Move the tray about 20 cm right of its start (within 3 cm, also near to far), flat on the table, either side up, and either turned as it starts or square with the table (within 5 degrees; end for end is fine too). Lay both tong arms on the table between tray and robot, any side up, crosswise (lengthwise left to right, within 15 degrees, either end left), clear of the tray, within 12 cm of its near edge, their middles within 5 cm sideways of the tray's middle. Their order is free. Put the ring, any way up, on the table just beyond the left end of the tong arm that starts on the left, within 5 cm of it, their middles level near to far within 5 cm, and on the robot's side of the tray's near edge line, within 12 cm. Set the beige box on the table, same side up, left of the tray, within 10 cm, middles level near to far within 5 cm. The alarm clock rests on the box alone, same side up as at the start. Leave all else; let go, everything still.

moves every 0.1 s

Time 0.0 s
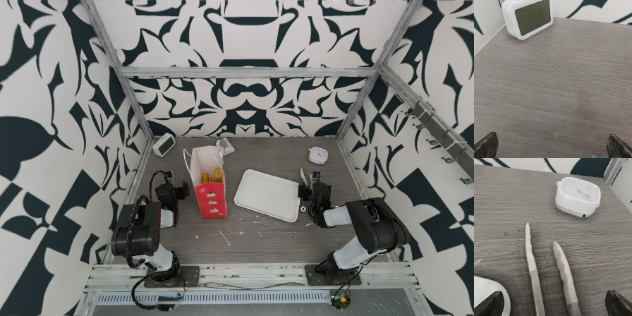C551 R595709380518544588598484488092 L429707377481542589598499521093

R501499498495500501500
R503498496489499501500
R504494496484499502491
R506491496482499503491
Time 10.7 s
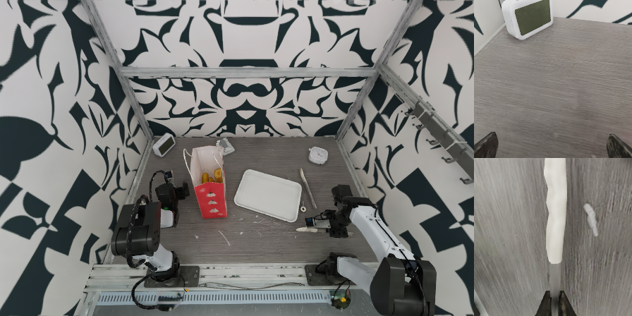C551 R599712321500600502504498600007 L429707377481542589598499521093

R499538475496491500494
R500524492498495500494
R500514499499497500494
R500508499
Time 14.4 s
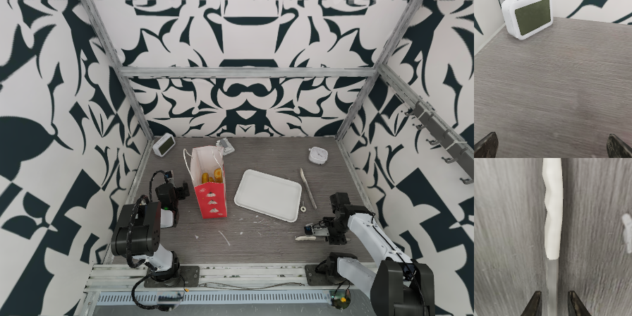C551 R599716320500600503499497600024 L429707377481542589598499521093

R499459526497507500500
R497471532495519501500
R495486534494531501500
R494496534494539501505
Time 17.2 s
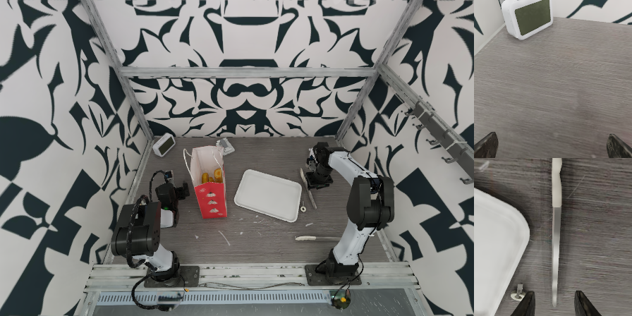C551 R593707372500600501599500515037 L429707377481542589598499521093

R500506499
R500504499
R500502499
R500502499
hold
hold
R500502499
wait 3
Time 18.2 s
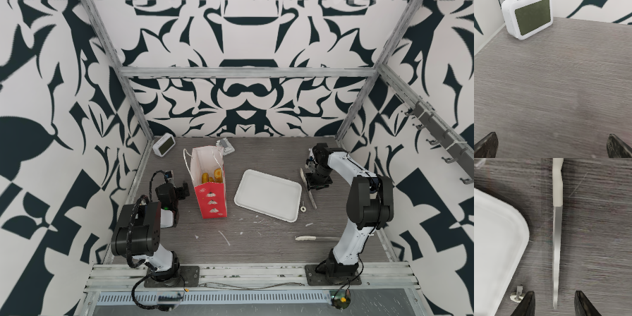C551 R593708371500600500599500515037 L429707377481542589598499521093

hold
R500510497499501500500
R499518495499503500500
R499524495499503500500
R499525499
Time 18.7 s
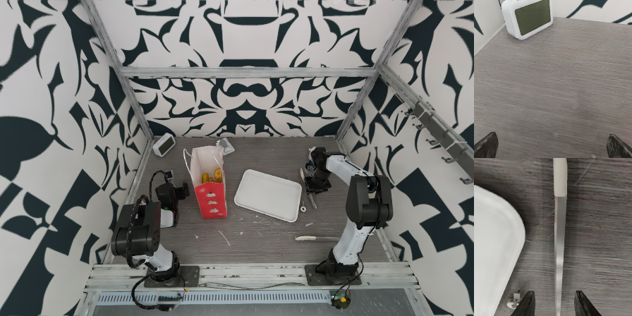C551 R593714368500600497599500513037 L429707377481542589598499521093

R500522504
R500521506503501500500
R500513506503501500500
R500506506
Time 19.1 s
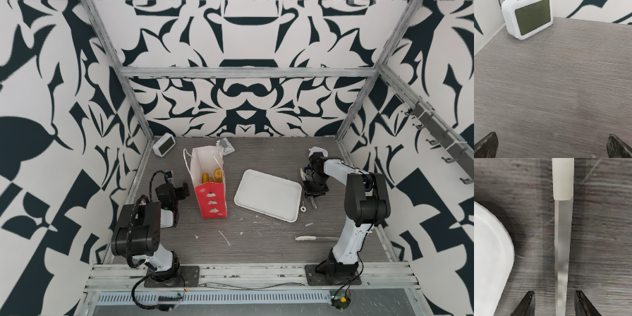C551 R593720368500600497599500512037 L429707377481542589598499521093

R500500506503500500463
R500499504502500500463
R500499502501500500485
R500499502501500500494
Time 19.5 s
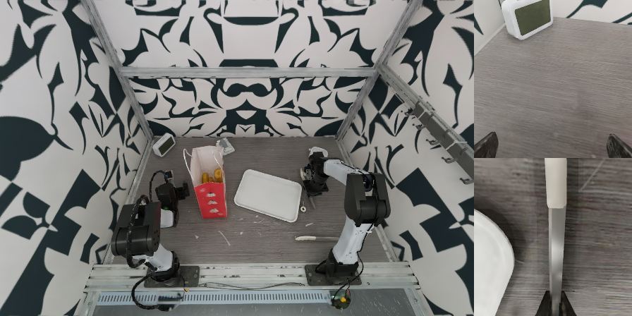C551 R593720369500600498599500512007 L429707377481542589598499521093

R500499501501500500494
R500499501501500500494
R500485501
R500470501
R500458502
R500448504
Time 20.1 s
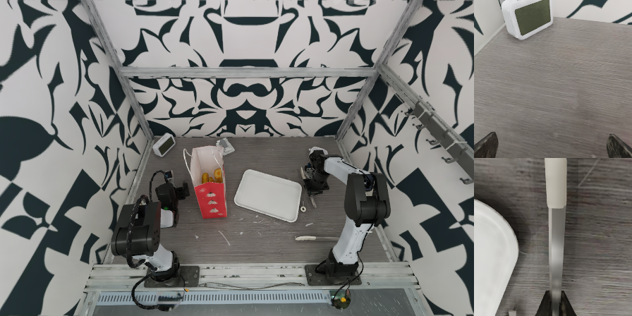C551 R593716369500600497599500512007 L429707377481542589598499521092

R500457503
R500469499
R500482496
R500486498
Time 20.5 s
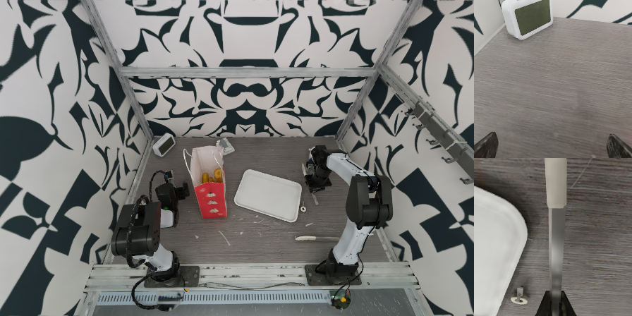C551 R593710369500600497599500512007 L429707377481542589598499521092

R500486501
R500486502
R500486503503500500494
R500486503503500500494
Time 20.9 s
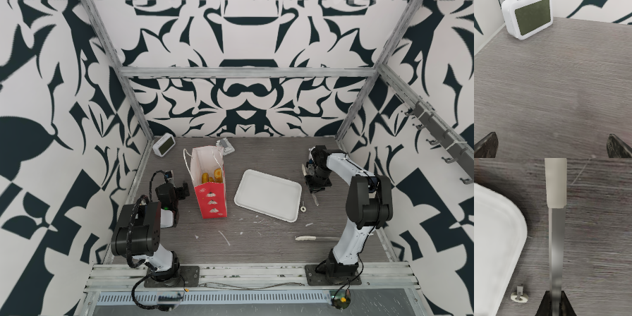C551 R593710369500600496599500512007 L429707377481542589598499521092

R500486503503500500494
R500486504504500500494
R500486505504500500494
R500486505504500500494
R500486505504500500494
R500486505504500500494
R500486505504500500494
R500487504504500500494
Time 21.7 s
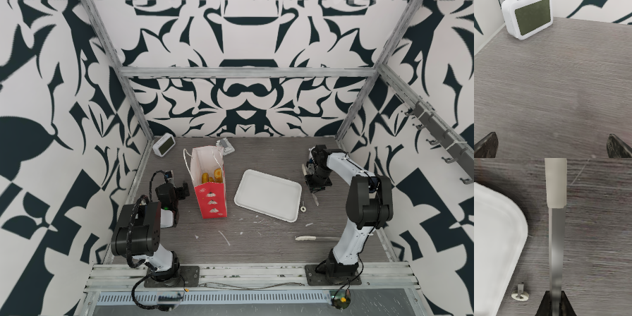C551 R593709369500600497599500512007 L429707377481542589598499521092

R500489503503500500494
R500494501
R500498501
hold
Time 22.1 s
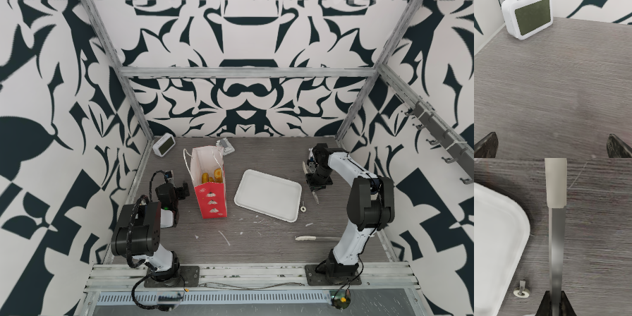C551 R593707370500600498599500512007 L429707377481542589598499521092

hold
R502499496501493500494
R504499491501486500493
R506500482500474500494
R509502475500465500494
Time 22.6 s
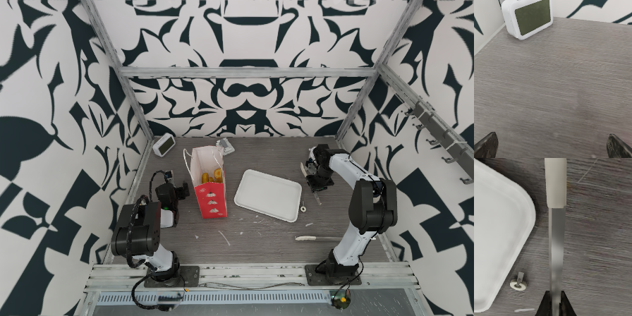C551 R593706366500600499597500525007 L429707377481542589598499521092

R510504472500458500494
R513505471500455500494
R513504472500453500494
R512505473500452500494
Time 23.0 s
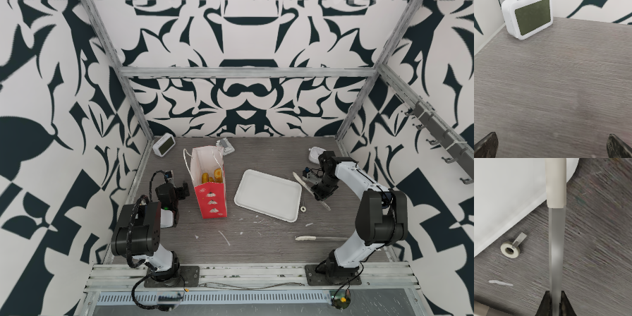C551 R596706357500600499579501562007 L429707377481542589598499521092

R512506472500452500494
R512506471500451500494
R512507469499451500494
R512507468499451500494
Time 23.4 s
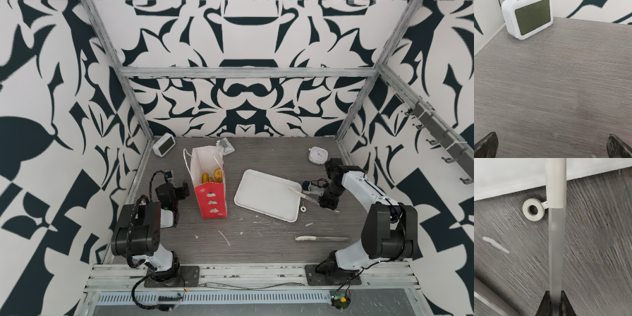C551 R599706348500600500544500590007 L429707377481542589598499521092

R511511462499452500494
R511515457498453500494
R508526453498465500494
R505535452498476500494
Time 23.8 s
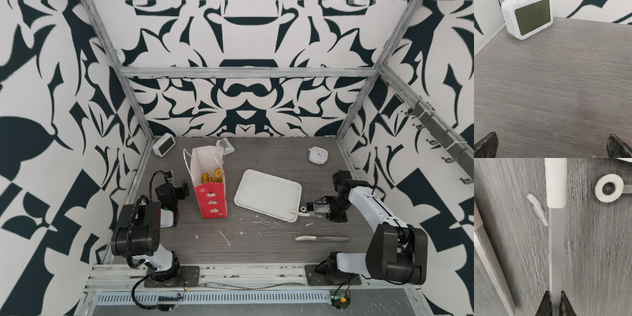C551 R602710334500600501507499600007 L429707377481542589598499521092

R502539464498486500494
R502536479498492500494
R502524495500495500493
R503515500
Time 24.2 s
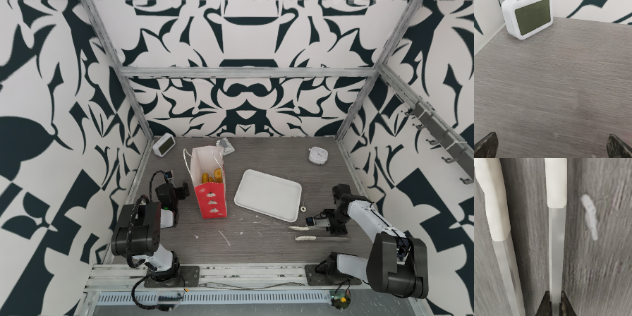C551 R602718328500600501499499600007 L429707377481542589598499521092

R502509499
R502508495497499501493
R501509493496499501494
R501509492496499501494
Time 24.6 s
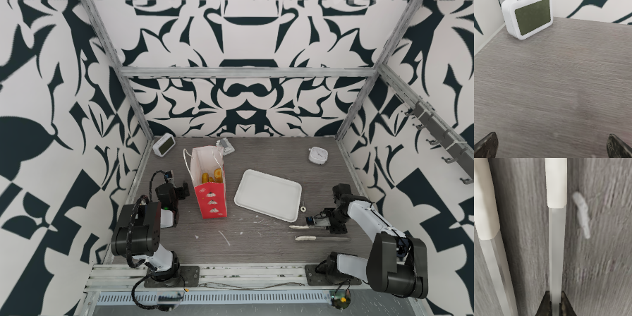C551 R602718329500600503498497600007 L429707377481542589598499521092

R501508492496499501493
R501508492495500501494
R500508491495500501494
R500508491495500501494
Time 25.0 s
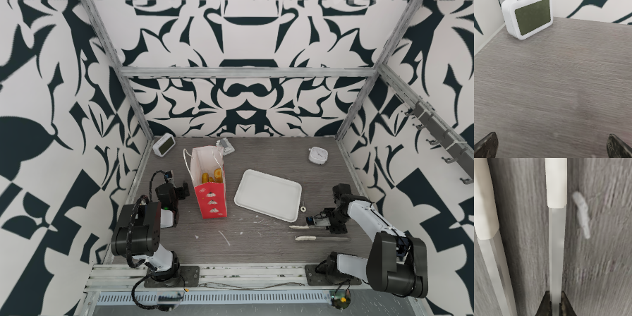C551 R602718329500600503498497600007 L429707377481542589598499521092

R500508492496500501494
R500508492496500501494
R500508491496500501494
R500508491496500501494
R500508491496500501494
R500508491496500501494
R500508491496500501494
R500507493496500501494
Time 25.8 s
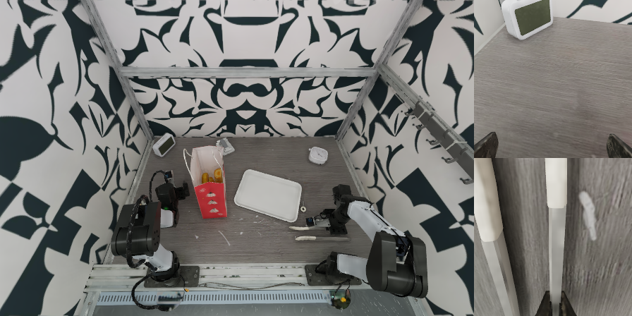C551 R603719328500600501498499600007 L429707377481542589598499521092

R500505495497499501494
R500502498
hold
hold
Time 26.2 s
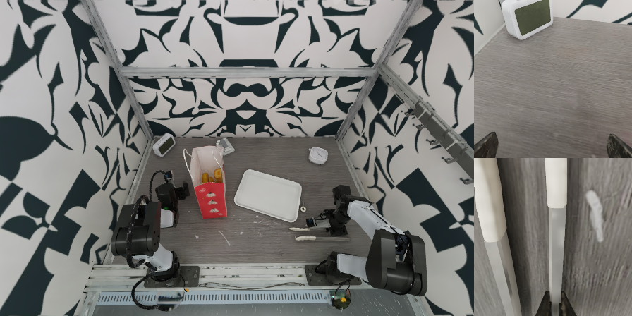C551 R603720327500600500497500600007 L429707377481542589598499521092

hold
R499501499
hold
hold
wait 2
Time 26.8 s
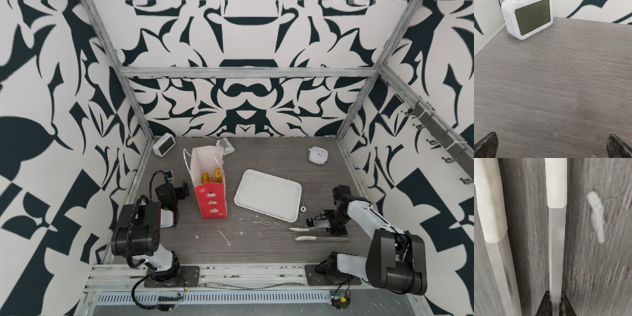C551 R603720327500600499497500600007 L429707377481542589598499521092

R500500499500500500519
R500500499500500500519
R500500499500500500515
hold
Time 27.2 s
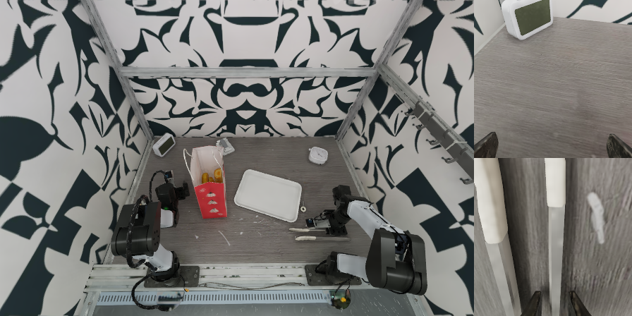C551 R602720327499600499497501600025 L429707377481542589598499521092

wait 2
R500487503
R500474507
R497463519500505499500
R494457529501509499500
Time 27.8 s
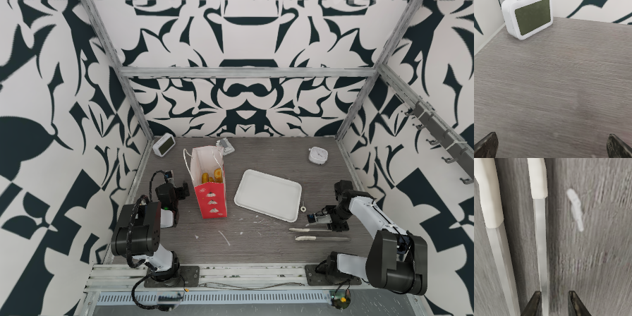C551 R603713331500600501499499600025 L429707377481542589598499521092

R485469528499520500500
R479483523497529500500
R474493519496538501508
R473494522497543500508
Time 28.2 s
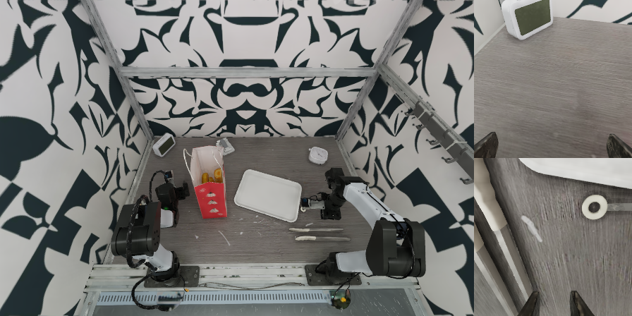C551 R596707339499600499521501598030 L429707377481542589598499521092

R473493527499547499508
R472493529500548499500
R474495528501548499505
R475498527501546499500
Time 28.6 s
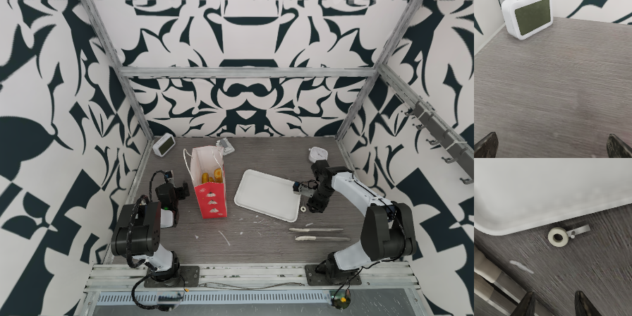C551 R587707348499600498559502581038 L429707377481542589598499521092

R481507521501537499500
R487516516502527499500
R493513511502517499500
R495507509503510500500
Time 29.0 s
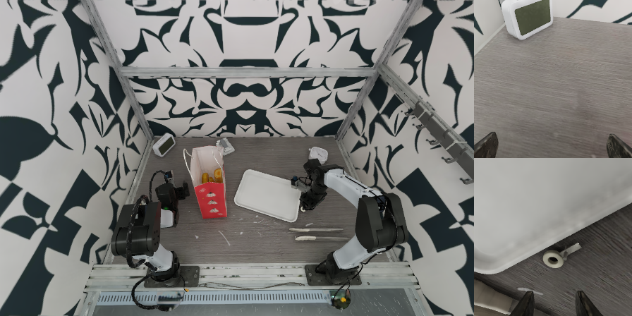C551 R584710351500600497577502564038 L429707377481542589598499521092

R496503507503506500500
R497501506502503500500
R497501505
R497501504
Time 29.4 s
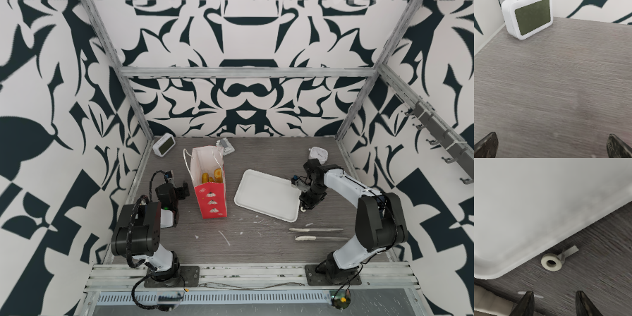C551 R583710351499600498579502561038 L429707377481542589598499521092

R497501504
R497501504
R497501504
R497501504
R497501504
R498500504
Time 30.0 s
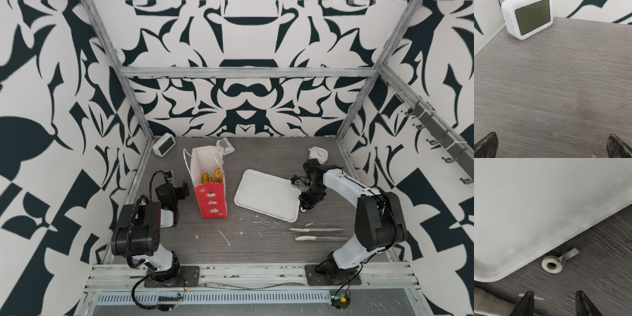C551 R583711352499600498579502561038 L429707377481542589598499521092

R499499503
R500499503
R500498502
R500498502
R500498502
R500498502
R500498502
R500498502
R500498502
R500498502
R500498502
R500498502
hold
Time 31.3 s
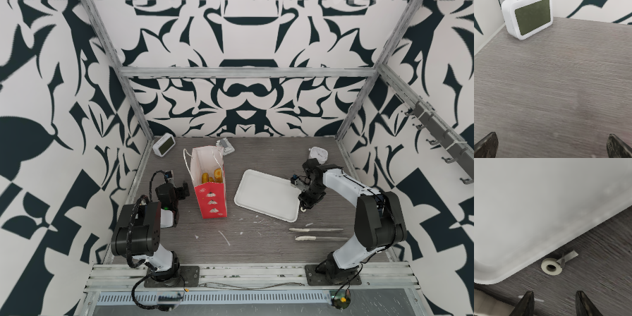C551 R583711352499600499580501561038 L429707377481542589598499521092

hold
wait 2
R500500501500507499500
R501500503500514499500
R501501505500526499494
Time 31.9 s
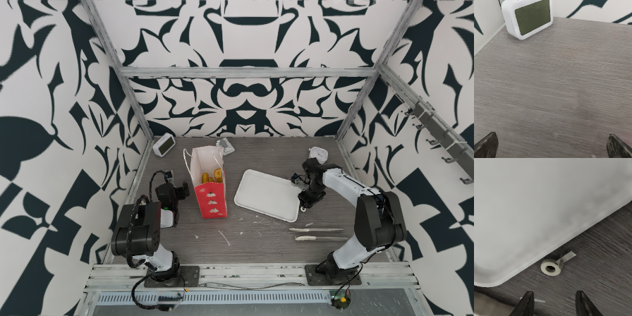C551 R582710353500600499583501555037 L429707377481542589598499521092

R502502507500536500494
R502503507499542500491
R502503508500546500494
R502503509500547500492
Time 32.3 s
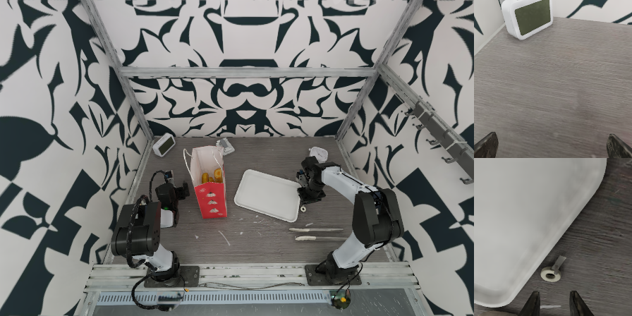C551 R582711355500600499598500521027 L429707377481542589598499521092

R502504509500548500495
R503507508500540500495
R503511507500533500500
R503509505500522500500
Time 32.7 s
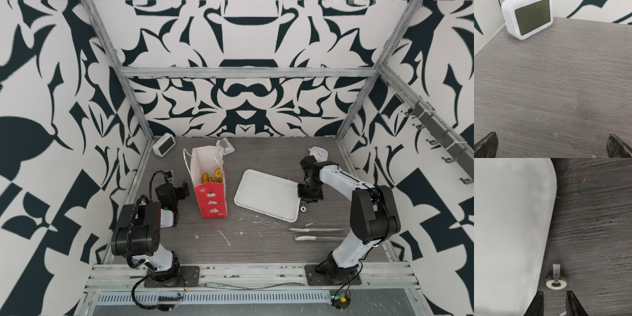C551 R582713357500600499599500486021 L429707377481542589598499521092

R503507504500514500500
R503504502501508501500
R503503502501505500500
R503503501500503501500
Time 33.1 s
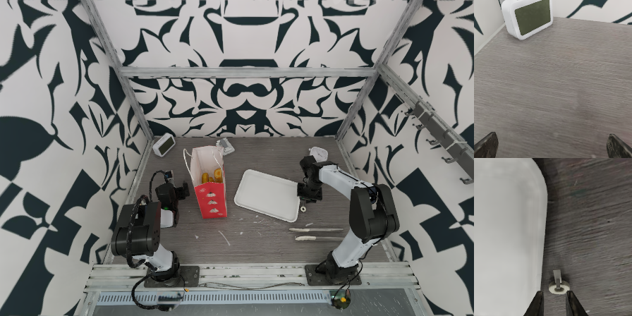C551 R582713358500600499598500479021 L429707377481542589598499521092

R504503500
R504503500
R503502500
R503503499
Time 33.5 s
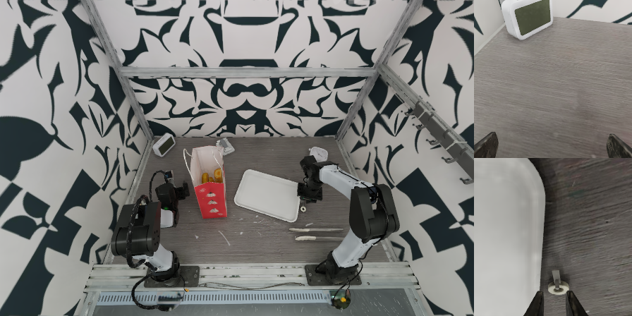C551 R582713358500600499598500478021 L429707377481542589598499521092

R503503499
R503502499
R503503499
R503503499
R503503499
R503502499
R503502499
R502502499
R501502499
R501502499
R502502499
R502503499
R502503499
R501502499
R501502499
R501502499
R502507499
R504512499
R504516498
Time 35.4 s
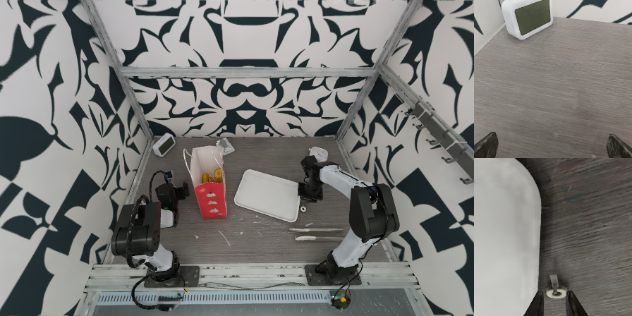C551 R583714359500600500597500477021 L429707377481542589598499521092

R503519497
R501519498
R500519499
R500514499
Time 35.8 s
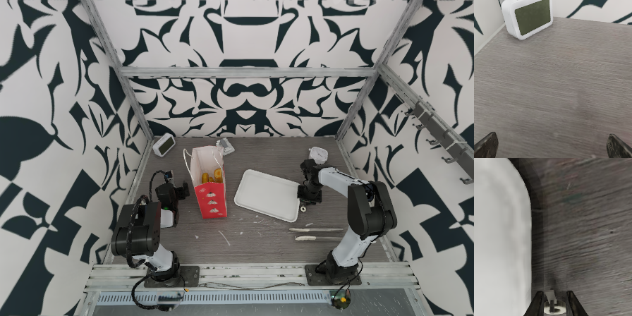C551 R584719358500600499597500477021 L429707377481542589598499521092

R500509499
R500505499501500500479
R500504498500500500479
R501503497499500500494
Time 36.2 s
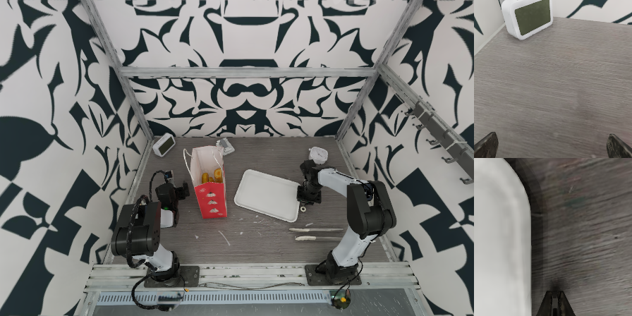C551 R584720359500600500597500477006 L429707377481542589598499521092

R501503496499500500495
R501503496499500500495
R501503496499500500495
R501489496
R501475496
R500463497
R500453500
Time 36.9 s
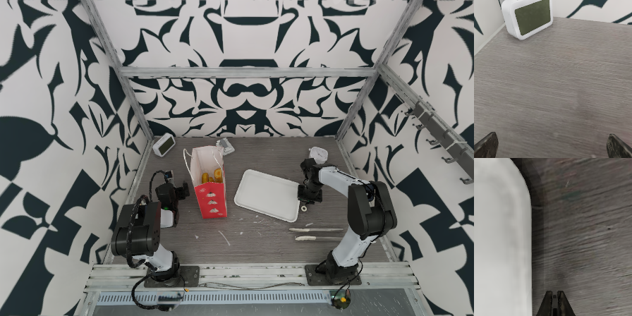C551 R584716358500600498597500477006 L429707377481542589598499521092

R500462500
R501476496
R502488494
R501491495
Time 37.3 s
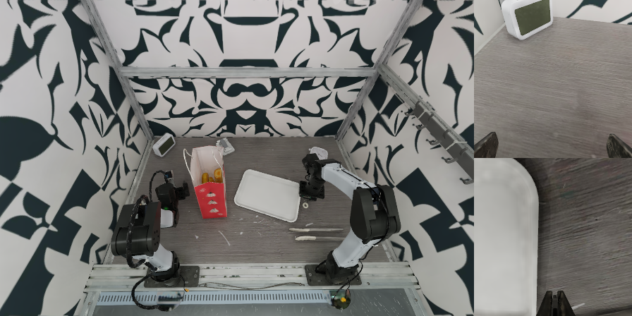C551 R584710358500600498597500477006 L429707377481542589598499521092

R501491498
R500491500
R500491501
R500491501
R500491501
R500491501
R500491501
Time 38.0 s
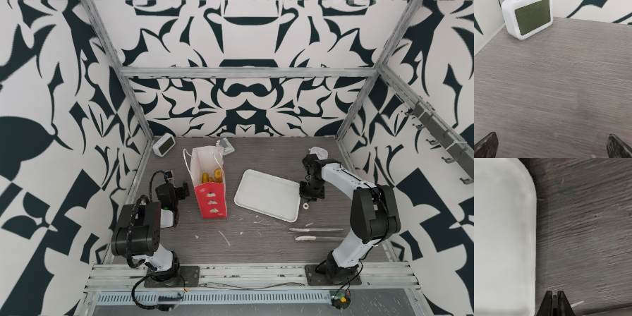C551 R584710358500600497597499477006 L429707377481542589598499521092

R500491502
R500493502
R500495502
hold
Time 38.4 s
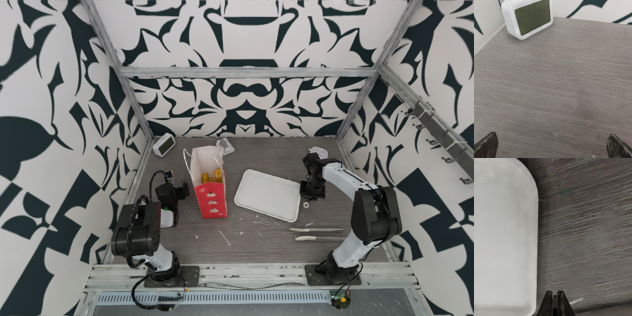C551 R584709358500600499597500477006 L429707377481542589598499521092

hold
hold
hold
hold
hold
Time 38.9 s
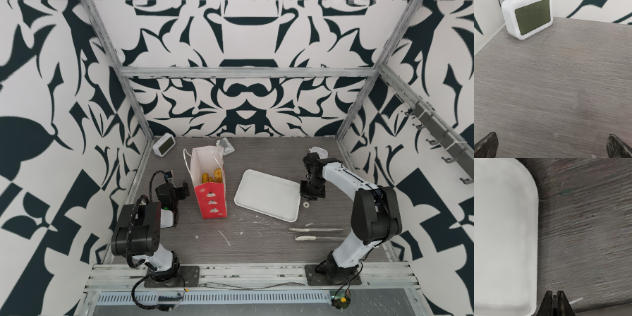C551 R584708358500600499597500476006 L429707377481542589598499521092

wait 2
R492500492500495500495
R483500483500491500495
R468501467500482500495
R456505453499476499495
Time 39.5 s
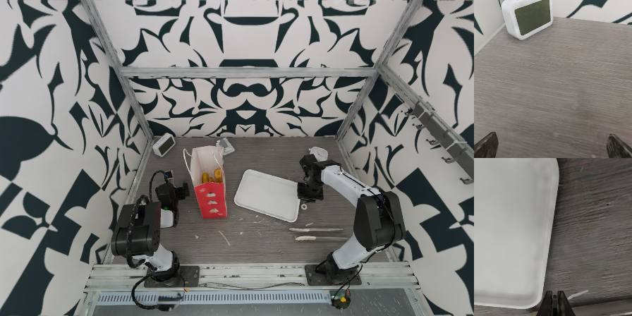C551 R578707353499600501599501486006 L429707377481542589598499521092

R450507447498472499495
R450507447498472499495
R455511451498475499495
R460514454498478498495
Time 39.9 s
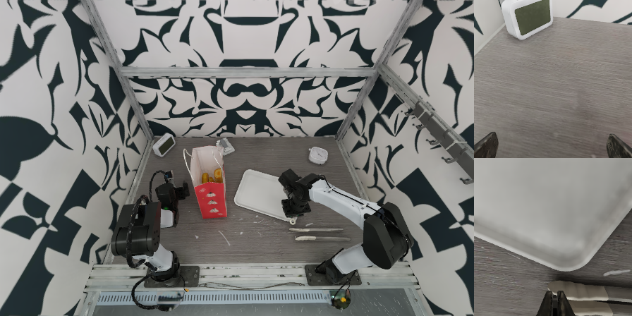C551 R560707336499600500598501520006 L429707377481542589598499521092

R472527465499487498495
R480538476499494499495
R490540487
R494537495
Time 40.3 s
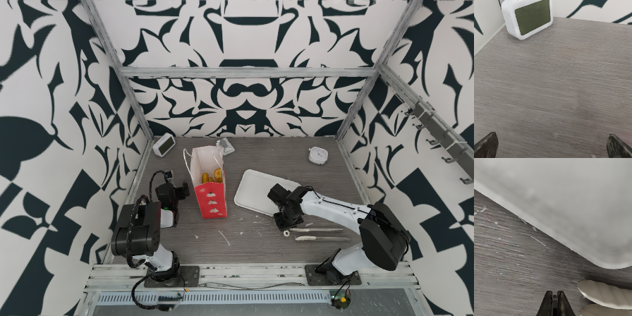C551 R555715328500600498596501529006 L429707377481542589598499521092

R495526499
R496517499
R498512498
R500511496
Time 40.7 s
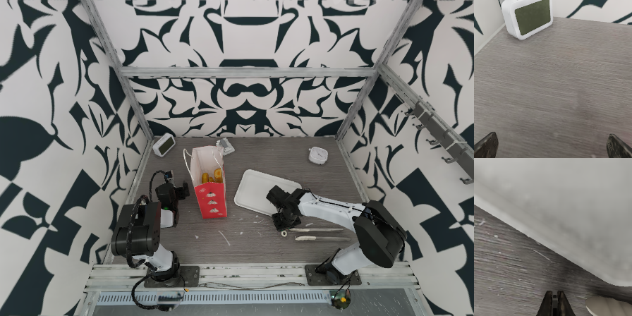C551 R553717329498600500596502528006 L429707377481542589598499521092

R501511495
R502511494498500497495
R502511494498500497495
R502511493498500497495
